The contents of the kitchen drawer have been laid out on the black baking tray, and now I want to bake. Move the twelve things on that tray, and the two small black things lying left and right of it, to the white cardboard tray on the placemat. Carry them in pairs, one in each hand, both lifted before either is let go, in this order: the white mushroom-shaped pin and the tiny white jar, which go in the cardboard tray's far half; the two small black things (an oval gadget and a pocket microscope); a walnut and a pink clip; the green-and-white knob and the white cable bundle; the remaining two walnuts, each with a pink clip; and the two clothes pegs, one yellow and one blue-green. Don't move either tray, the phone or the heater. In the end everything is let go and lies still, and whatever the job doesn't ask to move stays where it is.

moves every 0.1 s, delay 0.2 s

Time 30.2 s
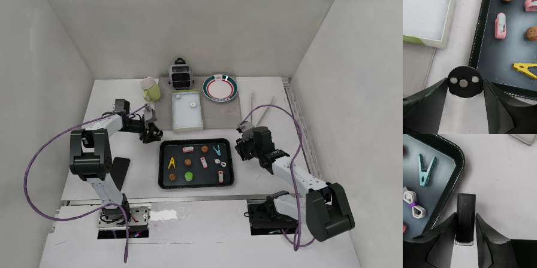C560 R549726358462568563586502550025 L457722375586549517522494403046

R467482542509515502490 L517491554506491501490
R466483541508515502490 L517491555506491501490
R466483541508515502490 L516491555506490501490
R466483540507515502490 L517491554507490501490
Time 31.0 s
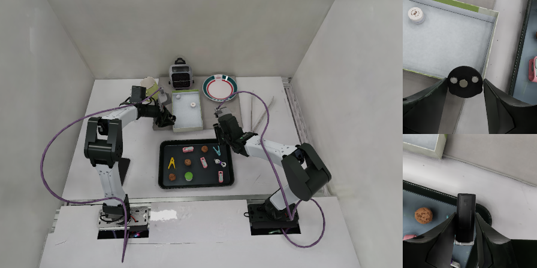C560 R525723375475566571594500533025 L472722398585547524531492405046

R469492531504513500490 L517488554508490501490
R470493530503513500490 L517488553507490500490
R470494530503513499490 L517488553507490500490
R470494528502513499490 L517487553507490500490
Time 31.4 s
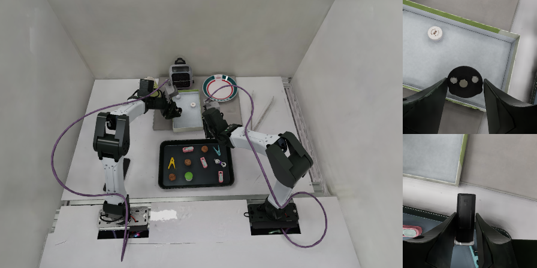C560 R514721383480565573596500527025 L478721409584547527535492407046

R470495527502513498490 L517486553507490500490
R471496526502513498490 L518486552507490500490
R471498526502513498490 L518488550506490500490
R473499525502512497490 L517490547505490500490
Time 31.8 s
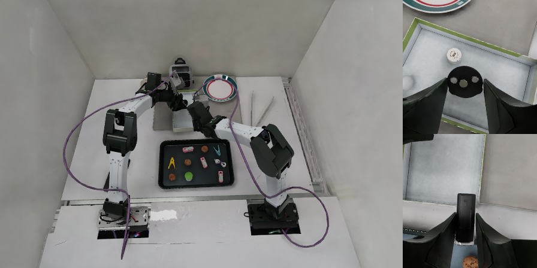C560 R501720392486564575598501518025 L486720422583546532539494408046

R473502525501510497490 L516495546504491501490
R474504524501508497490 L516498545503492501490
R482515519501506497490 L510509537503493501490
R491523513501505496490 L505518526502494502490
